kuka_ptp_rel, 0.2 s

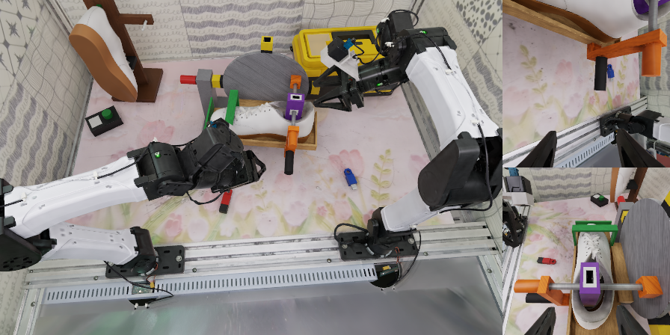R joints 2 84 86 -75 -58 -70, 284 -154 294, 13 85 -51, 99 -16 0, 58. L joints -70 64 58 -41 -9 -69, 134 16 216, 37 -59 -72, -7 -79 61, 57. Camera -192 26 833, 48 -2 -88, -7 -100 -2

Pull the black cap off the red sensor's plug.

R: PTP_REL {A1 0.63, A2 -2.74, A3 -0.03, A4 -0.73, A5 -1.77, A6 1.22}
R: GRIP(58.2)
L: PTP_REL {A1 0.82, A2 0.90, A3 0.33, A4 -2.44, A5 1.36, A6 1.54}
L: GRIP(58.0)
